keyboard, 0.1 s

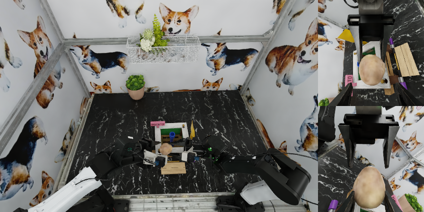R 42 681 324, -100 -4 6, 7 -67 74, 44. L -16 658 305, 73 55 42, -7 67 -74, 66. Camera 891, -1 76 64, 100 1 0

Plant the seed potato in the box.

R> x44 L> d2 f2 w2
